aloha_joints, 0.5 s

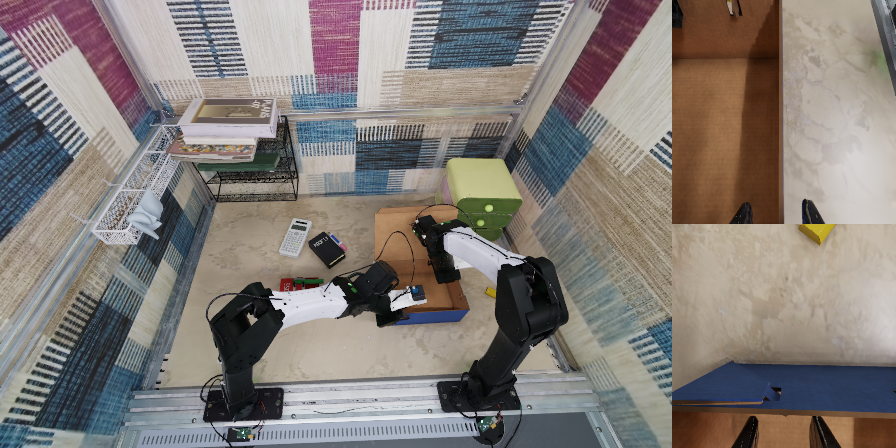R joints 16 101 72 -64 24 106, 310 -293 86, 5 -41 -91, -100 -3 -5, 32. L joints -59 106 68 -10 20 23, 196 -133 98, 1 -71 -70, -100 -1 0, 28. Camera -109 46 883, 63 0 -78, -3 -100 -3
[-1.025, 1.850, 1.191, -0.183, 0.353, 0.406, 0.29, 0.274, 1.757, 1.263, -1.125, 0.421, 1.842, 0.34]

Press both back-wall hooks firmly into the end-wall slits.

[-1.026, 1.861, 1.189, -0.192, 0.341, 0.402, 0.30, 0.265, 1.774, 1.271, -1.105, 0.419, 1.831, 0.34]
